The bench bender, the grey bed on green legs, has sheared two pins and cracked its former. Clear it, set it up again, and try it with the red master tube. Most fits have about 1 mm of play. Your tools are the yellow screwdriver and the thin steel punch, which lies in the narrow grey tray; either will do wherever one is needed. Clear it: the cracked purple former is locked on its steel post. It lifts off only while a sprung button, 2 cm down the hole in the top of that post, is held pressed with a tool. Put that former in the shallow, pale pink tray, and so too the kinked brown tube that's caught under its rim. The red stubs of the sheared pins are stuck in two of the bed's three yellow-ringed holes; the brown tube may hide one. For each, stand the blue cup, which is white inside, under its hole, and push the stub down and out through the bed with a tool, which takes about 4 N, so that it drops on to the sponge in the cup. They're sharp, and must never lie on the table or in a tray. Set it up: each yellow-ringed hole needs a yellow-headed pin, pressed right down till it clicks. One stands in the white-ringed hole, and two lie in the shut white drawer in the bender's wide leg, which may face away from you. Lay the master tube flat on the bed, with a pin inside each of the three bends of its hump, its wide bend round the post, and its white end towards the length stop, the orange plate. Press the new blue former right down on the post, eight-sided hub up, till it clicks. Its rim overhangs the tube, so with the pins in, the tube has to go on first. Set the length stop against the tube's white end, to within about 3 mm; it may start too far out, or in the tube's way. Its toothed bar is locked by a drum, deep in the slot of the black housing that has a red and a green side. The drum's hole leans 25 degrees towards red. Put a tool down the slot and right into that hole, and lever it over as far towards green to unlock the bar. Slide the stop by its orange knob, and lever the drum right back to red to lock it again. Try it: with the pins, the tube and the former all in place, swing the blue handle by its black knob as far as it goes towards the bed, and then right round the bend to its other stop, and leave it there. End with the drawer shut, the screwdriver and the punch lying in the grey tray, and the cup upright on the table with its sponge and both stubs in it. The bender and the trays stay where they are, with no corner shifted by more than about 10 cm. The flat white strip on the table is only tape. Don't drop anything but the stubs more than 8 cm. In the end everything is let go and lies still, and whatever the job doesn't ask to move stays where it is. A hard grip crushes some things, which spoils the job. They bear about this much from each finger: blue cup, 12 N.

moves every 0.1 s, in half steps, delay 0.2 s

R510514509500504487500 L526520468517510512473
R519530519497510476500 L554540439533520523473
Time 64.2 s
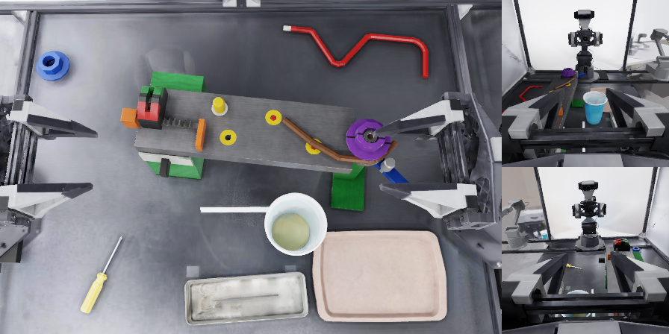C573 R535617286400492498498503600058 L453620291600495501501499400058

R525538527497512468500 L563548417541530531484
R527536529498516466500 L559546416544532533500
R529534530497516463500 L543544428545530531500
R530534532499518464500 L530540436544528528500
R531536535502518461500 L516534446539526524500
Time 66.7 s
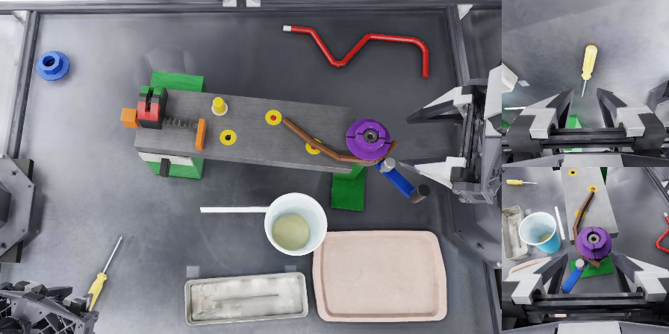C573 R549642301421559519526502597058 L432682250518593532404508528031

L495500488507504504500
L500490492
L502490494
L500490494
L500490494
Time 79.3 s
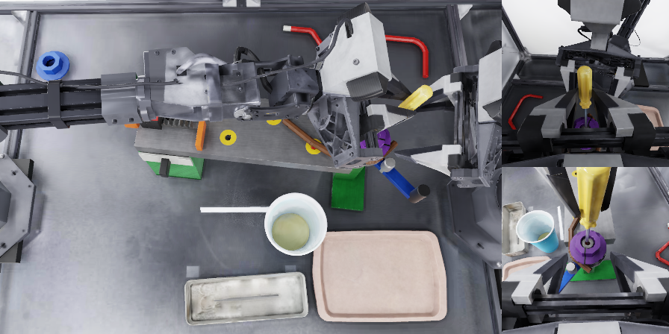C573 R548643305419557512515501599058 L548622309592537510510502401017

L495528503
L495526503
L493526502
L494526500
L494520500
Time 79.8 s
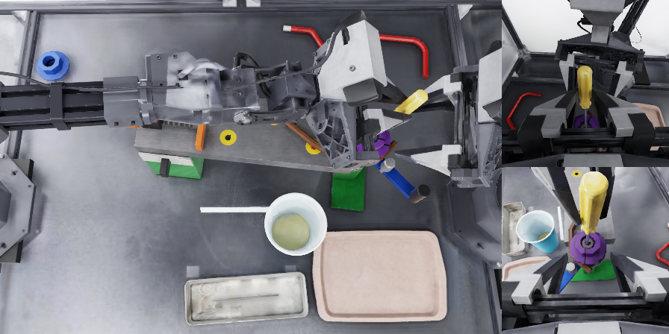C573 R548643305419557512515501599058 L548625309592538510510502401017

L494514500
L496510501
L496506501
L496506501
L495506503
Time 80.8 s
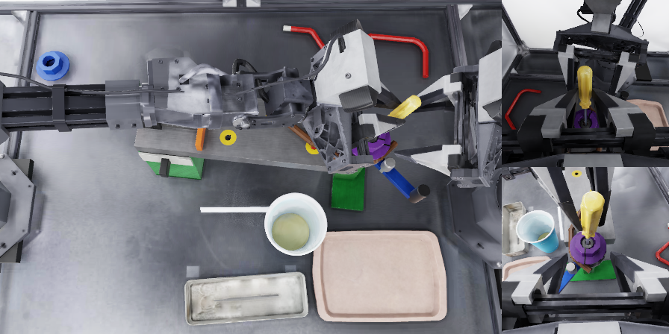C573 R548643305419557512515501599058 L547629309592539510510502401017

L498496499
hold
L497496501
L498494499
L500496500
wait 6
L494498498502500501490
L487498500501500503490
L484496497501500504490
L484500497500500506490
R487510500499498497500 L484500499500500506490
R477520501 L484498497500500506490
R478518497 L487498500
R478516495 L494500500
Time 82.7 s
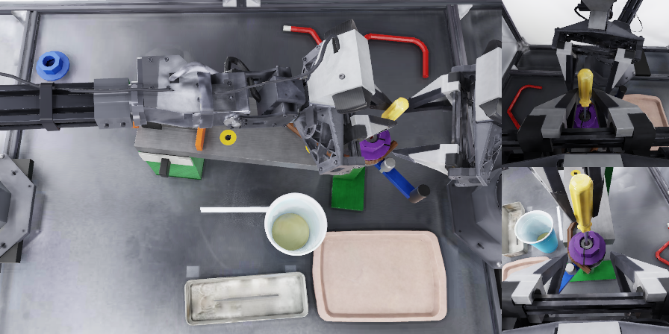C573 R547644305419557512516501599058 L544628309590542510510503401017

R482518497
R482516497
R489510496
R490508497
R488510498
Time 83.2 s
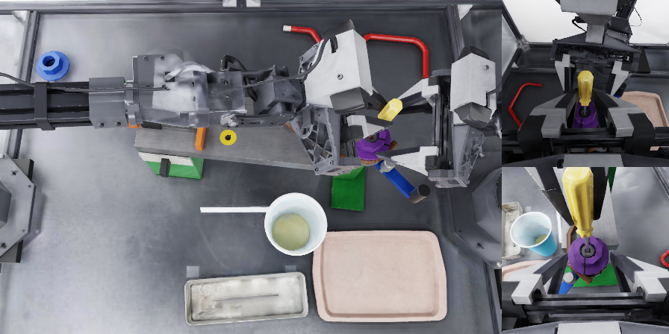C573 R543648305419558512515501599058 L543628308590543510509504401017

R486510498
R487512496
R489510496
R493504496
R497502495
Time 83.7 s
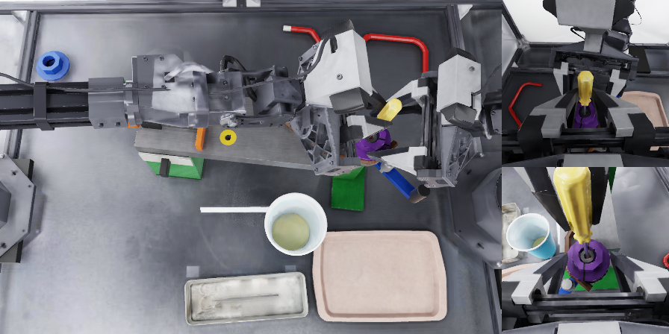C573 R540650306419558512516502599058 L543628308590543510510504401017

R500502494
R499500496
R500500494
R499498496
R499498496
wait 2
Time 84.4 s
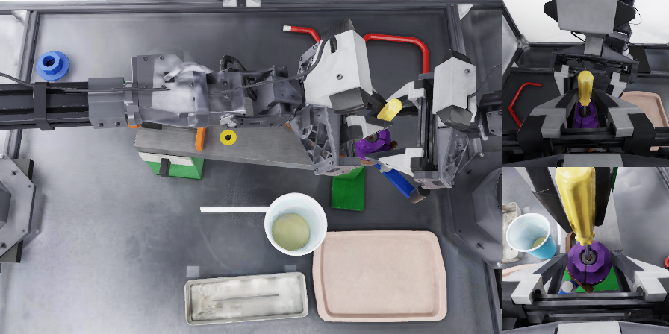C573 R539650306419558511515501599058 L543628308590543510510504401017

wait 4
L500504500
L499512502
L499514502
L502518501
L503526499
L502530501
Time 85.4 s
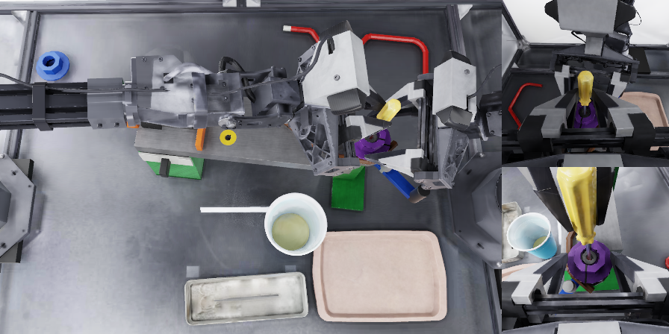C573 R539650305419558511515502599058 L543629308590542510510504401017

L503528499
L502522501
L502522501
L501522503
L502520501
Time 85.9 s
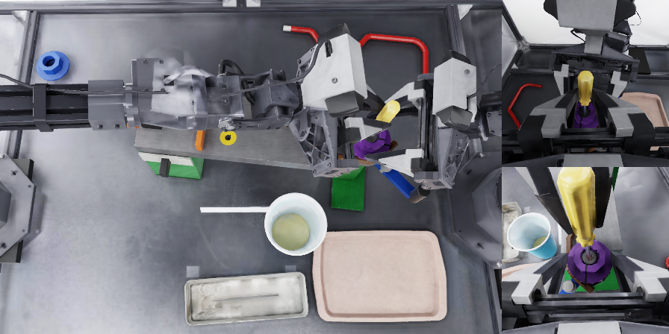C573 R539650305419558511515502599058 L543629308591541510510504401017

L503520499
L502520501
L502516501
L502514501
L501516503
L502514501
R500502500500500500460 L502516501
R500502500500500500460 L502518501
R500500500500500500460 L502516501
R499500497500500500461 L502514501
R500500500500500500461 L502516501
R501500498500500500461 L501516503
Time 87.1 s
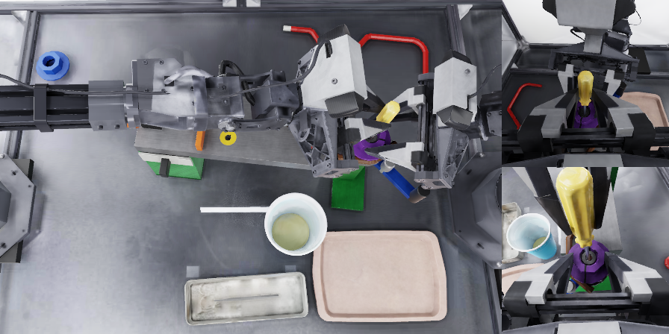C573 R539650306419558511515502599041 L543630308590541510510504401017

L502516501
L501516503
L500514500
L502514501
R500494500 L502512501
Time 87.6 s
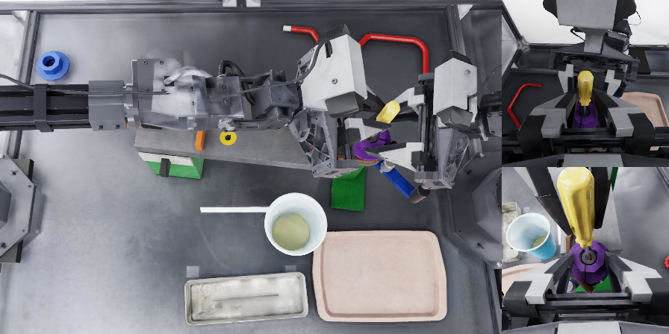C573 R539650306419558511515501599041 L543630308590541510510504401017

R501490498 L501516503
R499488497 L502514501
R500500500 L501516503
R500500500 L500514500
L501516503
L501514503
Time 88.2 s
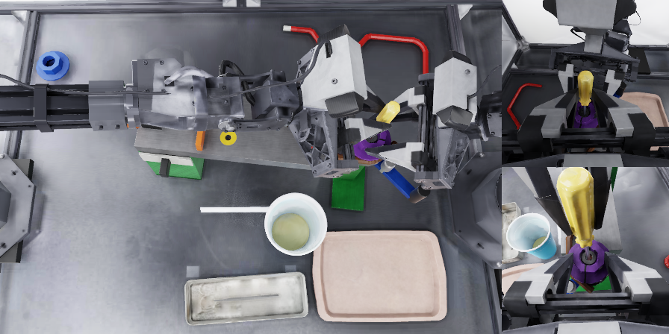C573 R539650305419558512515501599041 L543630308591541510510504401017

L500516500
R500494500 L500514500
R500488500 L500514500
R500488500 L502516501
R500500500 L500516500
L502516501
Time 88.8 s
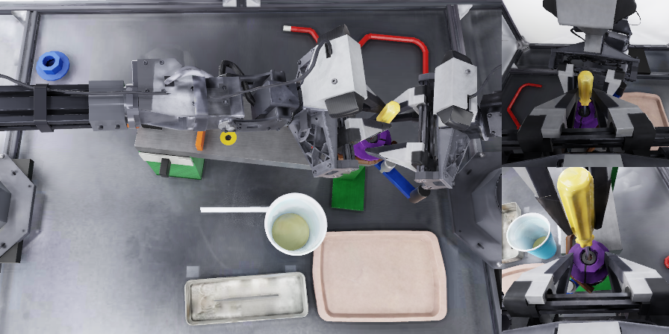C573 R540650305419558511515502599041 L543630308591541510510503401017

L502514501
L500514500
L502516501
L501518503
L500522500
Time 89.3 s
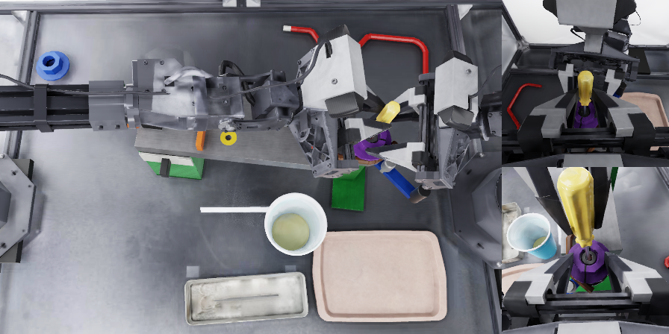C573 R540650305419558511515501599041 L543630308591541510510503401017

L500526500
L500530500
L500528500
L499528502
L499526502500500506490
L499528502500500506490
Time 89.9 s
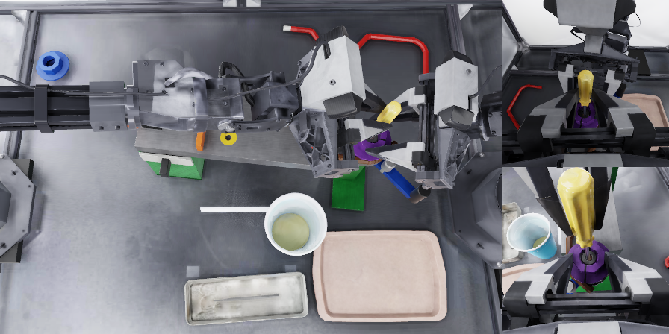C573 R540650305419558511515501599041 L543630308591540510510504401017

L499524502500500506490
L499526502500500506490
L499526502500500506490
L499528502500500508490
L499526502500500506490
L500528500500500506490
L499528502500500506490
R501494498 L499526502500500506490
R500488500 L499526502500500506490
R500488500 L499526502500500506490
R500500500 L500528500500500508490
R500500500 L499526502500500506490
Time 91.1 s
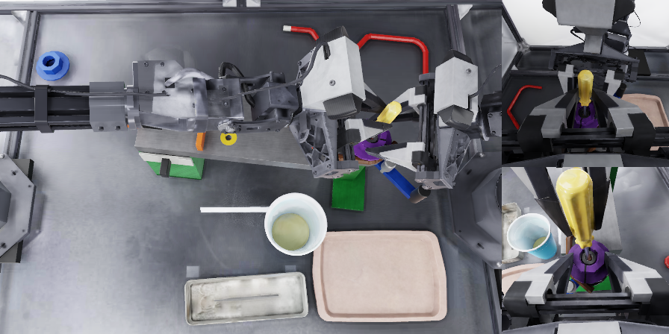C573 R540650305419558511515502599041 L543630308591540510510504401017

L499528502500500508490
L497530501500500508490
L499528502498500508490
R500496500 L500528500498500508490
R500492500 L499528502500500508490
R500492500 L499530502500500508490
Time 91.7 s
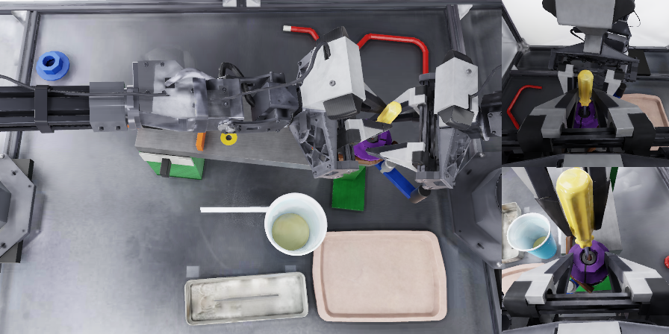C573 R540650305419558511515502599041 L543630308591540510509504401017

R494488498 L499526502500500506490
R485484500 L499530502500500508490
R473478498 L499530502500500508490
R475470499 L499528502500500506490
R500500500500500500490 L499530502500500508490
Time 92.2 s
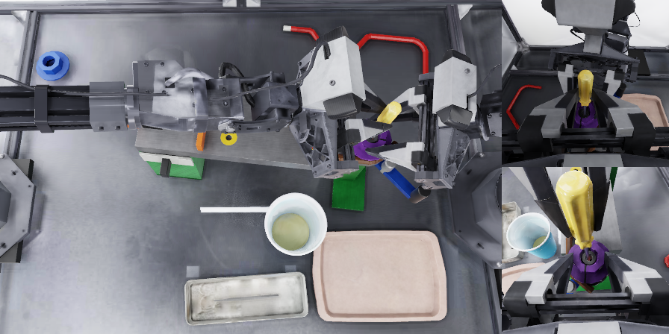C573 R539650306420559512516502599041 L543630308591540510510503401017

R500500500500500500490 L499528502500500508490
L499526502500500506490
L499528502500500506490
L499528502500500506490
R499498497501498504514 L499518502500500506490
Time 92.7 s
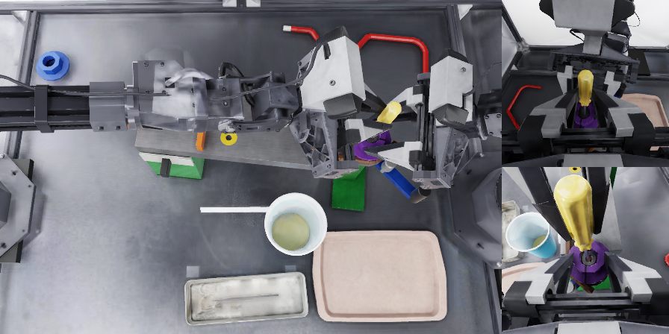C573 R539650306421560512516502599040 L543630308591540510509503401017

R499498497502496507511 L499510502500500506490
R498498499502498507509 L497506501500500508490
R499496504 L500500500500500506490
R500496506 L501498503
R500496506 L501490503
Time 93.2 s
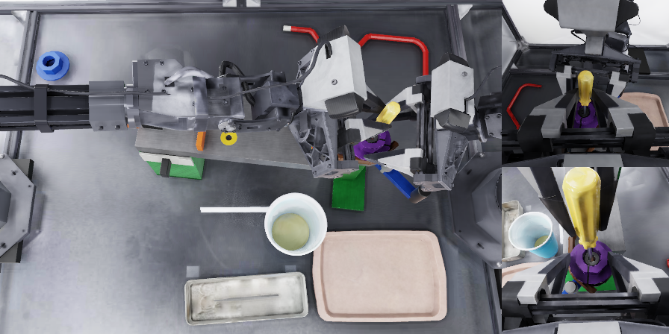C573 R539651305420559510514502599051 L543630308590541510509504401017

R501496504 L501486503
R501498504 L503482505
L503482503
L501482503
L502484501
